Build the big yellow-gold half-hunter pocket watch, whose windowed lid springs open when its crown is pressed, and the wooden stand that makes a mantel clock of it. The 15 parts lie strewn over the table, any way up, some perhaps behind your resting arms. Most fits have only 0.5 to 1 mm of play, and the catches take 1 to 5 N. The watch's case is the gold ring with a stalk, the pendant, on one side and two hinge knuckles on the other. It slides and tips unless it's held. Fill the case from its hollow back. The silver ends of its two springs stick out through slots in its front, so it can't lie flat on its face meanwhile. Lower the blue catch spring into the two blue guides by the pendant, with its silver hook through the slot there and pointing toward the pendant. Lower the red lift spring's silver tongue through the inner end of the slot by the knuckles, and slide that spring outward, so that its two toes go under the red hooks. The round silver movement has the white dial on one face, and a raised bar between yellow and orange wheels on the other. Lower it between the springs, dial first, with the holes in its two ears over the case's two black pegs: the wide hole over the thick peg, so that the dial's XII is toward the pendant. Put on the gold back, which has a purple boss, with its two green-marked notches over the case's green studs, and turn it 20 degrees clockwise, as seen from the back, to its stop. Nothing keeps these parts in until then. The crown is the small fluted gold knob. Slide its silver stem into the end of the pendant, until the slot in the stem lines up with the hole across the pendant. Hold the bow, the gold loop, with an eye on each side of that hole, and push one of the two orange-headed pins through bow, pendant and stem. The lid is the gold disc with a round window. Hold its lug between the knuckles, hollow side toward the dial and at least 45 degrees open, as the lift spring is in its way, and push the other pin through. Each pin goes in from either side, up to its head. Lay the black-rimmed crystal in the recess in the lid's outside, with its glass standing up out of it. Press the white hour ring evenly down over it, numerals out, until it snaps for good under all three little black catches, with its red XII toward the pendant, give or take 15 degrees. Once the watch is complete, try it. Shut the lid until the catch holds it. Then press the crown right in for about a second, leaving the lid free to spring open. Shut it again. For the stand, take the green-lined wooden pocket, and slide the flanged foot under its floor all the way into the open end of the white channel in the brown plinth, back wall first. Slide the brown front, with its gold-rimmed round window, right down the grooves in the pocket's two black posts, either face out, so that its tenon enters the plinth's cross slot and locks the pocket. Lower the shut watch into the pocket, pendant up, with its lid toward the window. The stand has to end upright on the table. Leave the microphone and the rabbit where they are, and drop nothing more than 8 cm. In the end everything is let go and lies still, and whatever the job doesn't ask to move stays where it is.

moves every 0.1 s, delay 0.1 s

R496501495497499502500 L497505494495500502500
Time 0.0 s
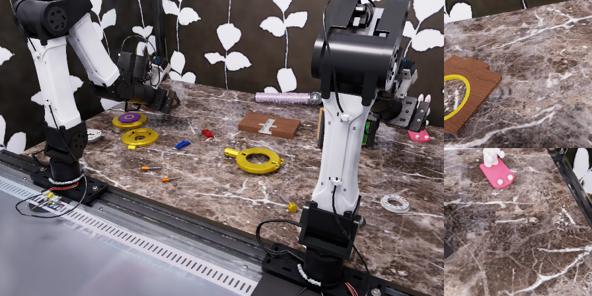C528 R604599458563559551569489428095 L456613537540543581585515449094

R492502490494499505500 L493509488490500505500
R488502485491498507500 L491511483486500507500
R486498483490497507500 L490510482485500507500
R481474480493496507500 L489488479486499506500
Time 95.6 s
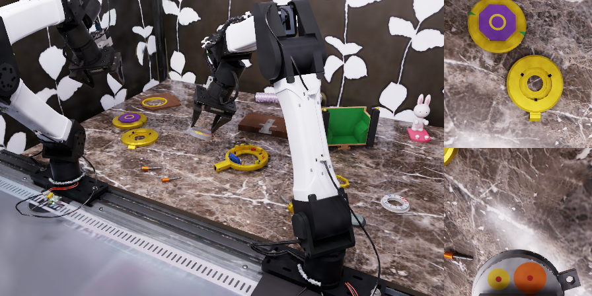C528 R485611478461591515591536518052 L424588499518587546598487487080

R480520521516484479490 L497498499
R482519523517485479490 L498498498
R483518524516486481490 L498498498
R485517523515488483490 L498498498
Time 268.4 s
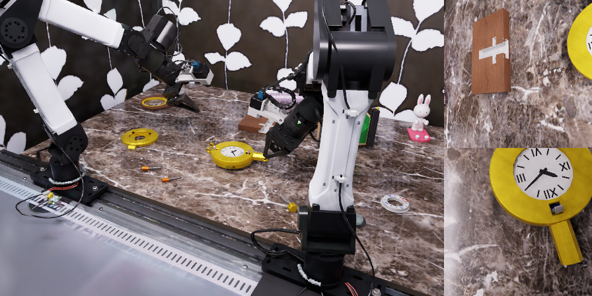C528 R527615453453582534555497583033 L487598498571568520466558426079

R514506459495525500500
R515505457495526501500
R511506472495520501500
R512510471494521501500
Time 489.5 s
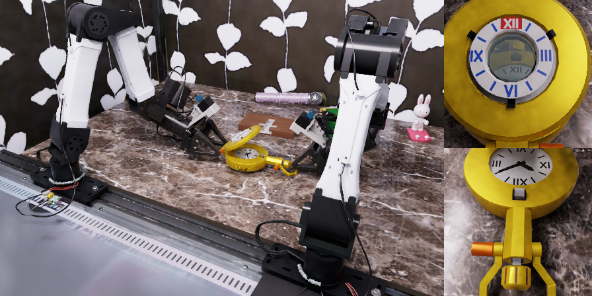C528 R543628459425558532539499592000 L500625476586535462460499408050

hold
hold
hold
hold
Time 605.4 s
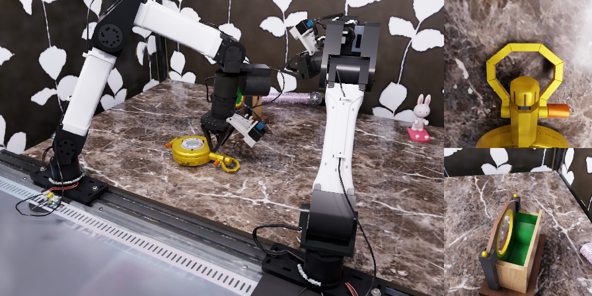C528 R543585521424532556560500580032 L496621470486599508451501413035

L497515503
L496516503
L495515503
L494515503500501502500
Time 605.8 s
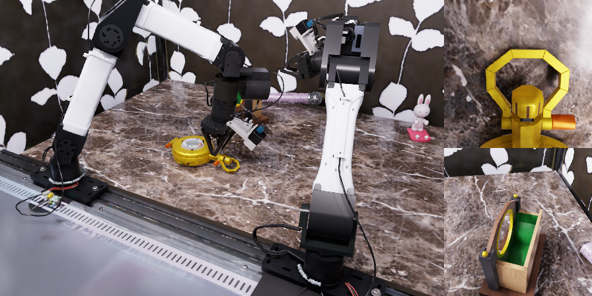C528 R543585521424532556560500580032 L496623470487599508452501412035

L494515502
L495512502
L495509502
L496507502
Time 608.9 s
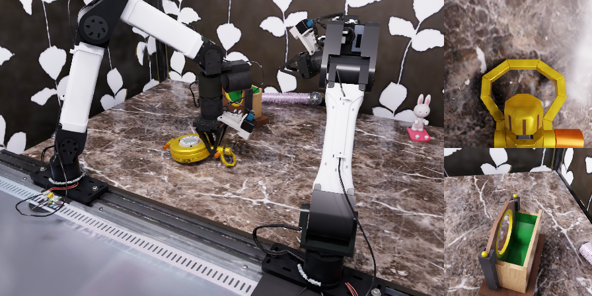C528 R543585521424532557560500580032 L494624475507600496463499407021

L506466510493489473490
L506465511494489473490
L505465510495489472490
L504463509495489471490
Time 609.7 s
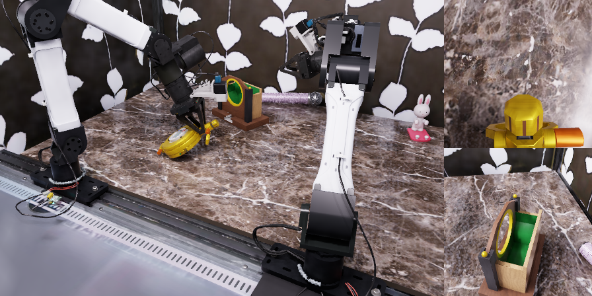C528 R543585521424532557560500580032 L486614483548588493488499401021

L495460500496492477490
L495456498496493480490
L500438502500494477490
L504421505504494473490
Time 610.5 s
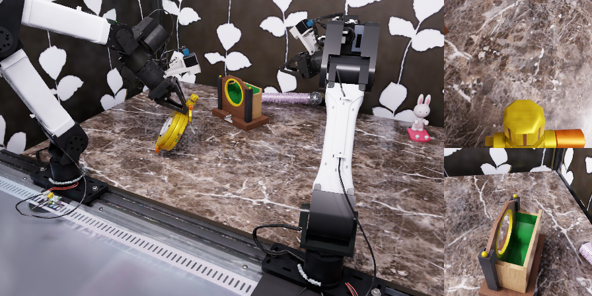C528 R543585521424532557560500580032 L476600484565576501506496400021

L520461503506504484490
L521460504506504484490
L520461505507504485490
L518464506507503486490
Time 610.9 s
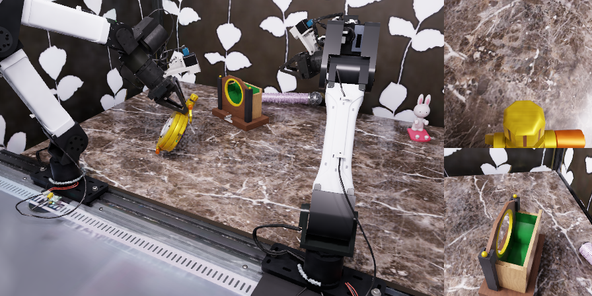C528 R543585521424532557560500580032 L477599483566575499505494400021

L514474506506502489490
L508486505504501493490
L504496503502500497490
L501501502
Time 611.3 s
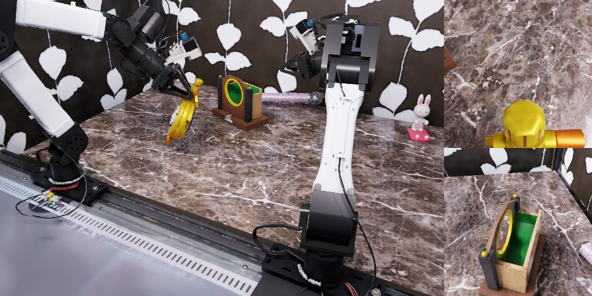C528 R543585521424532557560500580032 L481591485574567501503498400021

L501502502
L500502501
L499503501
L499504501
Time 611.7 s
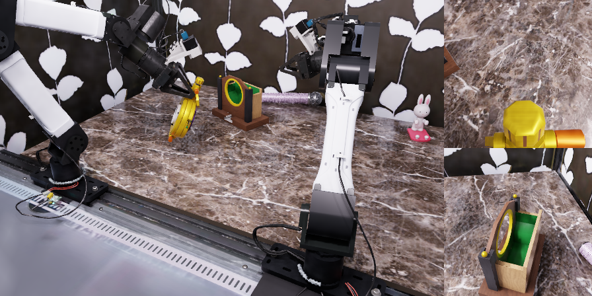C528 R543585521424532557560500580032 L481590485575566502503499400021

L499504501
L505493512502495497490
L510483523503490492490
L515471538505484487490
L518461550507480484490
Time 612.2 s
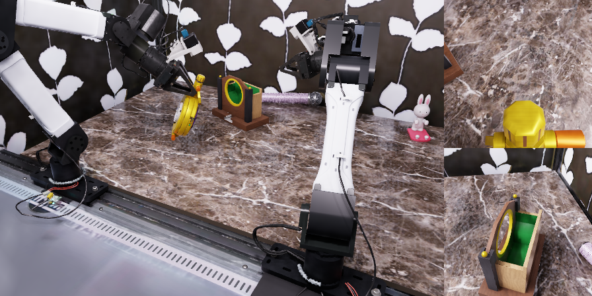C528 R543585521424532557560500580032 L483588487578563504506499400021

L519454558509477483490
L520448562510476481490
L520443563511476480490
L518440564512476479490
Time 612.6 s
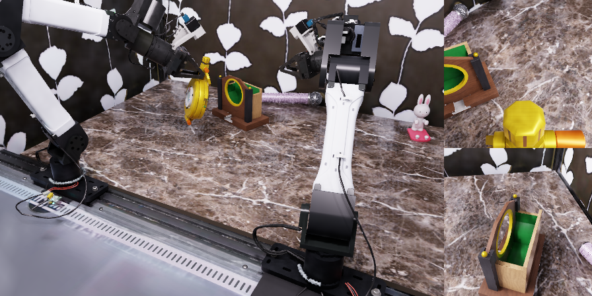C528 R543585521424532557560500580032 L487580499583552521525500403021

L518439563512475478490
L517437563513475478490
L512447548511480482490
L512445546512481482490
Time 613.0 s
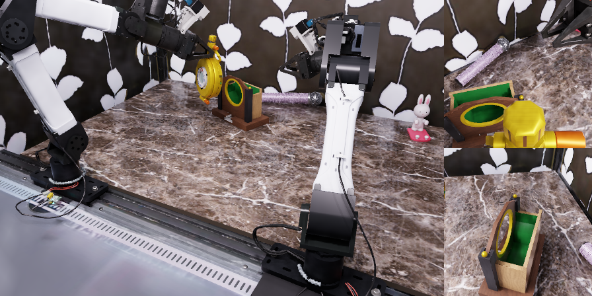C528 R543585521424532557560500580032 L493570514583539539543500410021

L512443546512481482490
L517446548512482483490
L520448547512484484490
L522455539511488487490
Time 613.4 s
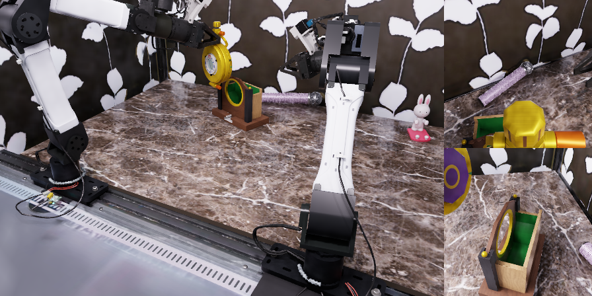C528 R543585521424532557560500580032 L497564525580531551555498416021

L523461534510491489490
L523465531510493490490
L523468530510494491490
L521468529510494492490
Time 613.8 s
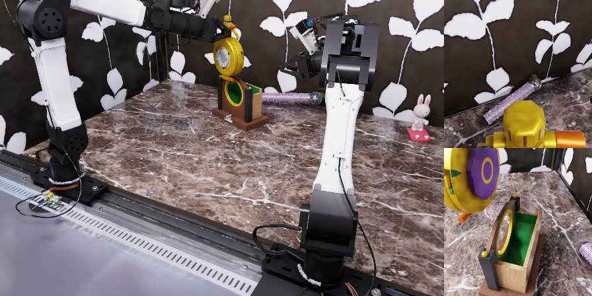C528 R543585521424532557560500580032 L505563533579528555558497418021

L519467526510494492490
L514465522510494491490
L511466519510494491490
L510467518510495491490
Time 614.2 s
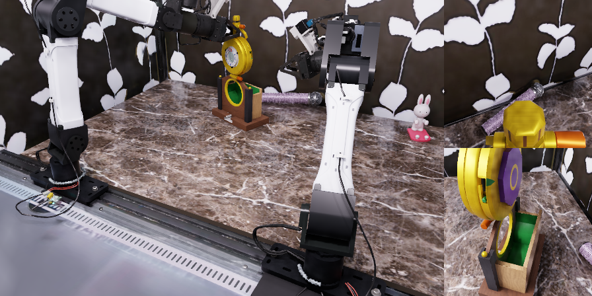C528 R543585521424532557560500580032 L511563537579528555558497419021

L509467518510495491490
L508467517510495491490
L507469516510495492490
L507472515510495492490
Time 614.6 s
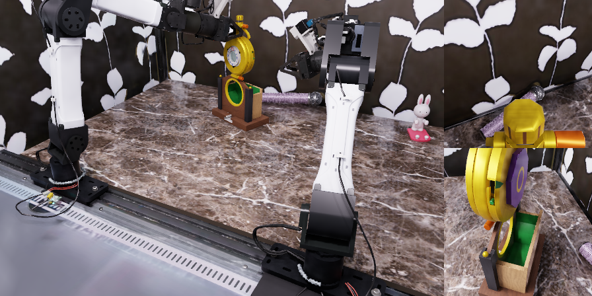C528 R543585521424532557560500580032 L513564539579528555558497419021

L507474515510495492490
L506475515510495492490
L505474514509495492490
L504474513509495493490
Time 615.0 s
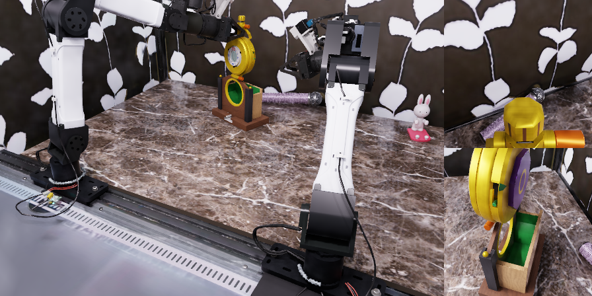C528 R543585521424532557560500580032 L514564540579527555558497419021

L503474513509495493490
L503474513509495493490
L503474512509495493490
L503474512509495493490
L502474511508495493490
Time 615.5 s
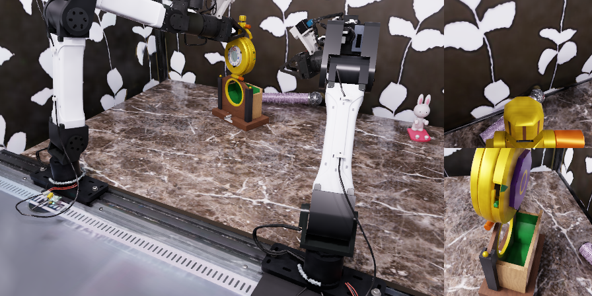C528 R543585521424532557560500580032 L515564540579526555558497419021

L500474509508496494490
L499474508508496494490
L499475505507498494490
L500481503505499495490
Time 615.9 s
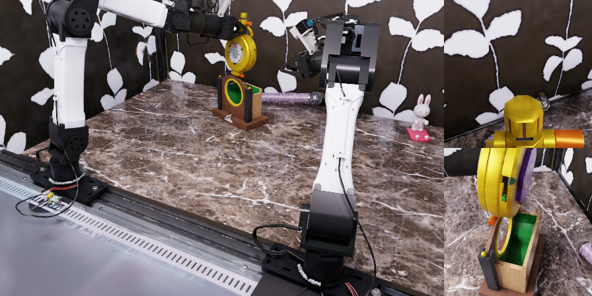C528 R543585521424532557560500580032 L515561542578522559561498421021

L500493499
L500503497
L500506497
L499507497
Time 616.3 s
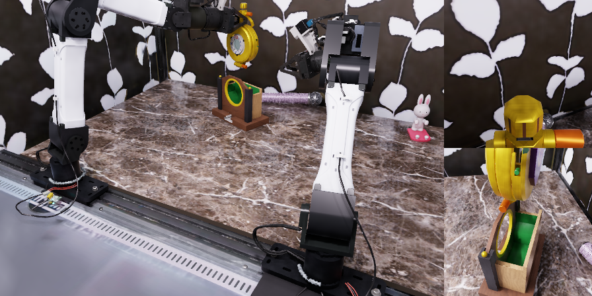C528 R543585521424532557560500580032 L516556544578515561562499421021

L500503498502502499490
L501499500505502497490
L501506500505502497490
L501516501504502497490
L502529502501502500490
L502539503498502503490
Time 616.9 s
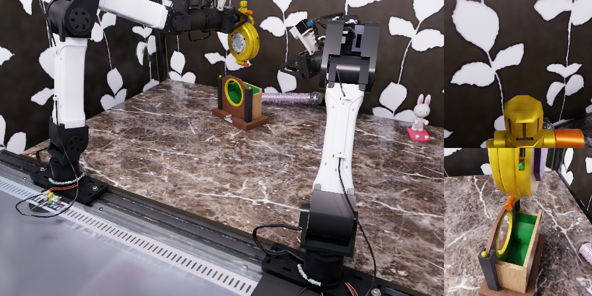C528 R543585521424532557560500580032 L516555543579509561561501421021

L503543505496501506490
L502543504494501507490
L502539504493501508490
L502536502493501509490
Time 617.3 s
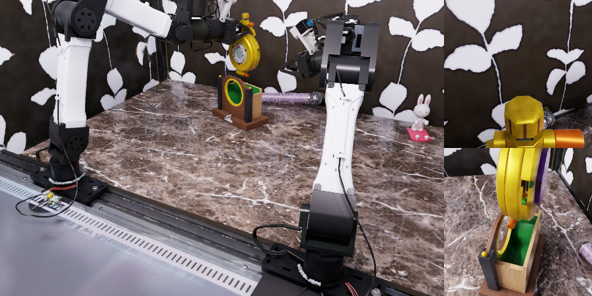C528 R543585521424532557560500580032 L517564544579513560560501420021

L501533501493501509490
L502531501492501509490
L503527501492502509490
L504523501493502508490
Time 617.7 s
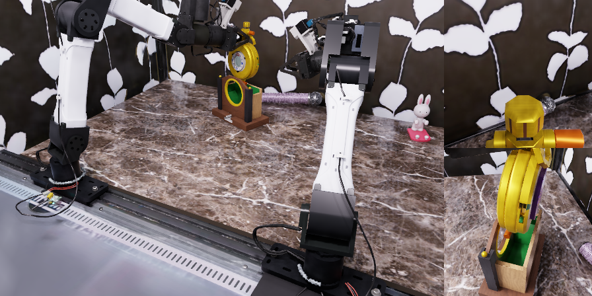C528 R543585521424532557560500580032 L518570544578521559560501420021

L504519502493502508490
L504517502493501508490
L504517502494501507490
L503519501494501507490
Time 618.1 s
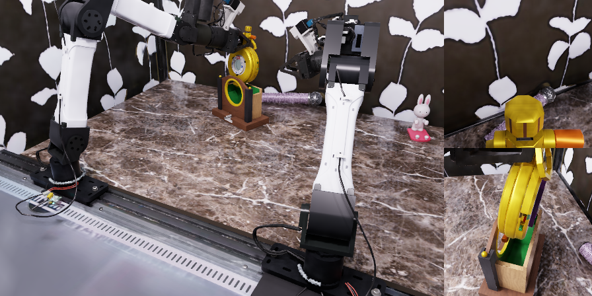C528 R543585521424532557560500580032 L519572545577527558560501420021

L502520500495501506490
L501519499495501505490
L501516499496501504490
L501513499496501504490
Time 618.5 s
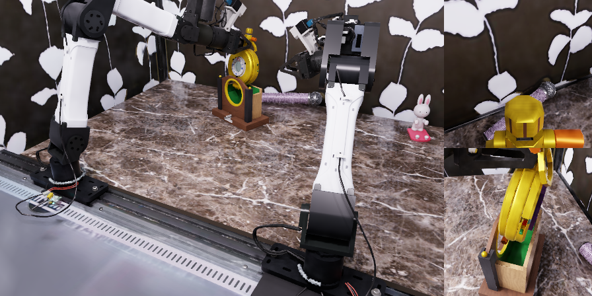C528 R543585521424532557560500580032 L519574546576530557560501420021

L501512499497501503490
L501512499497501503490
L501510499497501503490
L501508499498501502490
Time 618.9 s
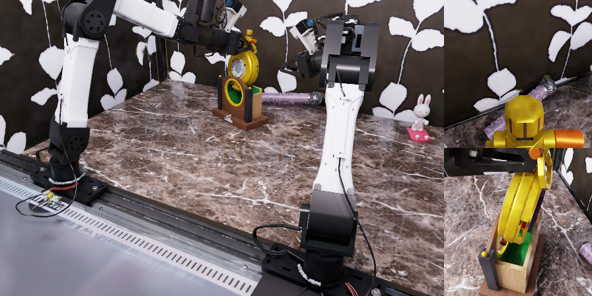C528 R543585521424532557560500580032 L519576546576532557560501420021

L501504499
hold
L500498500
hold
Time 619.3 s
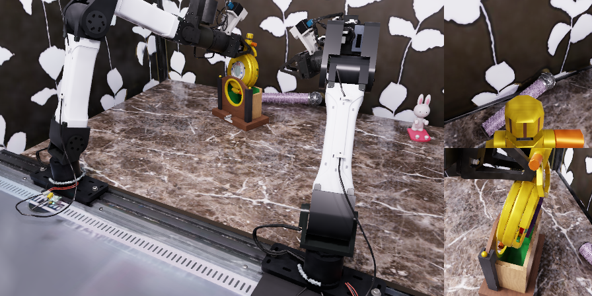C528 R543585521424532557560500580032 L519578545576534556559501419021

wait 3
L499500501
L499502501500500501490
L499504501
L499506501
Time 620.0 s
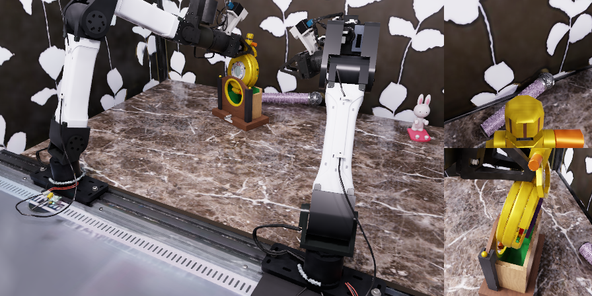C528 R543585521424532557560500580032 L519578545576534555559501419021

L498508502
L497510504499499501490
L496512504
L496512504
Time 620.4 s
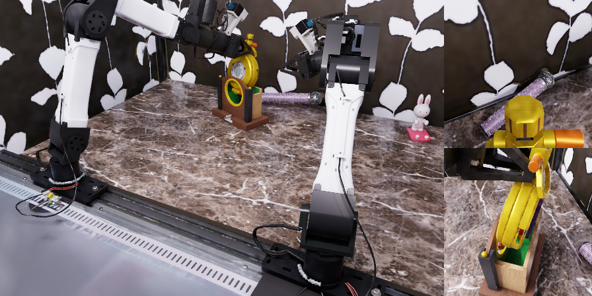C528 R543585521424532557560500580032 L519578545576534555558501419021

L497512503
L498513501
L498512501
L498511501
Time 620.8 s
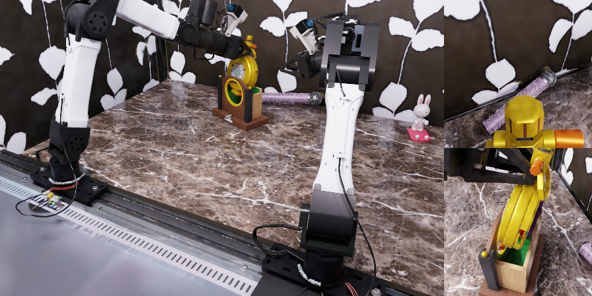C528 R543585521424532557560500580032 L519579546576535555559501419021

L498511500
L497511500
L497511500
L497511500
L497511500
